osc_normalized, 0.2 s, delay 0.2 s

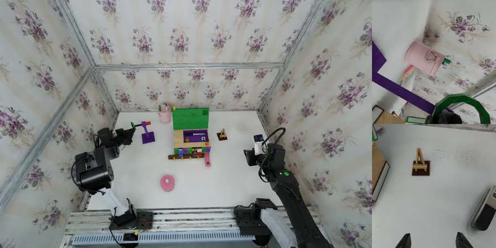R 277 -297 180, 80 11 -59, 13 -99 0, 49. L 463 358 138, 85 -45 -27, 42 28 86, 8. Camera -118 48 884, 64 -2 -77, -2 -100 0

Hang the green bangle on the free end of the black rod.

[0.000, 0.000, 0.000, 0.000, 0.000, 0.000, -0.04, 0.012, -0.042, -0.003, 0.002, -0.004, 0.000, 1.00]
